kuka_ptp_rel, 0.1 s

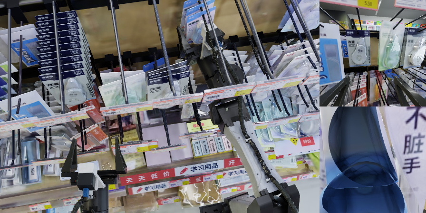R joints 7 81 71 23 -5 1, 460 -160 445, 95 21 22, 21 -98 0, 72. L joints -58 32 46 6 -46 15, 206 126 436, 96 -17 24, -17 -98 -1, 92. Camera 1 21 1140, 35 -7 -93, -20 -98 0

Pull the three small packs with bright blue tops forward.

R: PTP_REL {A1 0.28, A2 -2.16, A3 -1.80, A4 -0.32, A5 0.28, A6 -0.06}
R: GRIP(64.7)
L: GRIP(93.2)
